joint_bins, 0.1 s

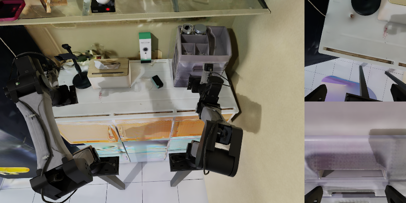R joints -18 67 24 26 -14 -4, 359 -290 112, 95 -6 -29, -6 -100 -1, 91. L joints 24 61 77 -81 5 11, 199 299 203, 42 10 -90, 21 -98 -1, 92. Camera -178 -23 779, 52 -3 -85, -6 -100 0

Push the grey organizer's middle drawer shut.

128 128 128 128 128 128 254 127 128 128 128 128 128 255
